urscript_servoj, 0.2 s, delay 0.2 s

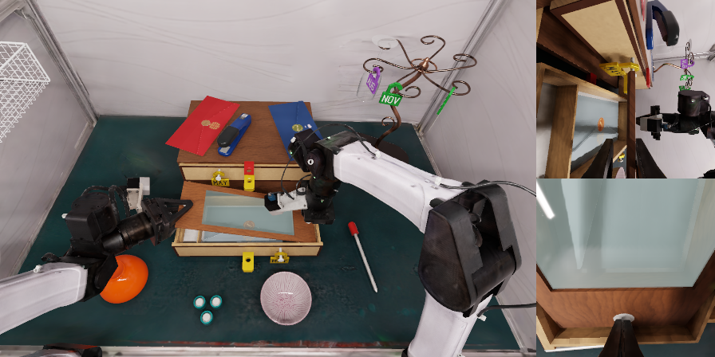R joints 29 111 88 -65 0 -62, 326 -128 81, 3 1 -100, 100 1 3, 0. L joints -4 77 19 39 44 -66, 316 160 136, 62 -75 -24, 2 -29 96, 18. Camera -20 -4 688, 61 -3 -79, 0 -100 3
servoj([0.4985, 1.9386, 1.5403, -1.1414, -0.0007, -1.0774]) # right
rq_move(255) # right
servoj([-0.0764, 1.3390, 0.3365, 0.6751, 0.7715, -1.1535]) # left
rq_move(205) # left

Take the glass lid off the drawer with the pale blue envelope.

servoj([0.4992, 1.9566, 1.5169, -1.1342, -0.0099, -1.0781]) # right
servoj([-0.0750, 1.3517, 0.3588, 0.6975, 0.7753, -1.1744]) # left
rq_move(255) # left
